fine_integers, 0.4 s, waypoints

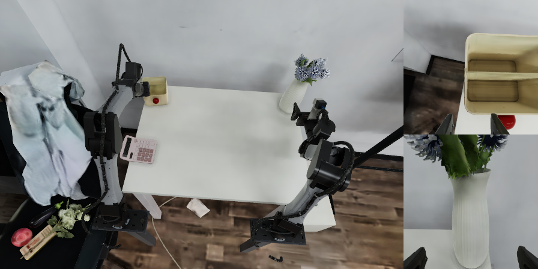R 495 -431 178, 100 4 -2, 4 -100 -1, 93. L 566 317 124, 62 7 -78, 17 -98 5, 38. Camera -161 -5 965, 52 2 -86, 7 -100 2
49485,-43114,17845,-22116,-392,-21781,9320,56639,31663,12367,-29459,-2824,-10325,3844

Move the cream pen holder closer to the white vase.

49596,-43179,17365,-22227,-340,-21618,9320,59702,32457,9903,-29427,-2506,-10739,3825
